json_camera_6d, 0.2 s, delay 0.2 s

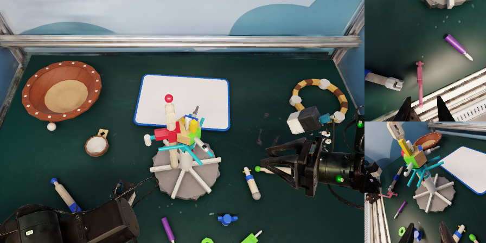R 178 74 539, -82 -8 56, 52 -50 69, 31. L -140 242 553, 15 32 94, 91 33 -26, 36. Camera 703, 1 -54 -84
{"right": {"position": [0.178, 0.074, 0.539], "rotation": [-0.224, -0.861, -0.456, 0.521, -0.501, 0.691], "gripper": 0.031}, "left": {"position": [-0.140, 0.242, 0.553], "rotation": [0.390, -0.890, 0.237, 0.908, 0.330, -0.258], "gripper": 0.036}}

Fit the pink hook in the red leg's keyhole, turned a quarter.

{"right": {"position": [0.178, 0.074, 0.539], "rotation": [-0.226, -0.861, -0.456, 0.521, -0.502, 0.690], "gripper": 0.032}, "left": {"position": [-0.144, 0.250, 0.566], "rotation": [0.406, -0.879, 0.248, 0.908, 0.359, -0.214], "gripper": 0.036}}
